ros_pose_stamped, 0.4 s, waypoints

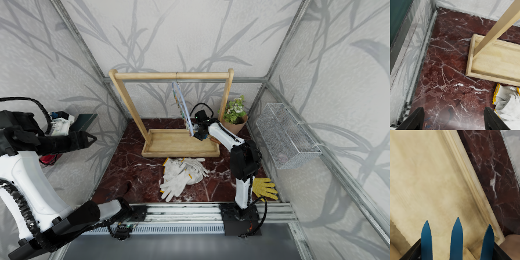R 455 -97 147, 45 17 -88, 82 -45 34, 64. L 231 405 386, 64 2 -77, 18 -97 12, 62. Camera -48 -58 798, 63 -1 -77, -1 -100 0
right_pose: {position: {x: 0.4551, y: -0.0972, z: 0.1468}, orientation: {x: 0.817, y: 0.520, z: 0.242, w: 0.052}}
right_gripper: {position: 0.0642}
left_pose: {position: {x: 0.2309, y: 0.4050, z: 0.3858}, orientation: {x: 0.935, y: 0.109, z: 0.337, w: 0.027}}
left_gripper: {position: 0.0623}

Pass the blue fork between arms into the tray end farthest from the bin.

right_pose: {position: {x: 0.4609, y: -0.1008, z: 0.1196}, orientation: {x: 0.870, y: 0.475, z: 0.131, w: 0.018}}
right_gripper: {position: 0.0233}
left_pose: {position: {x: 0.2143, y: 0.4762, z: 0.4119}, orientation: {x: 0.923, y: 0.078, z: 0.372, w: -0.067}}
left_gripper: {position: 0.0635}
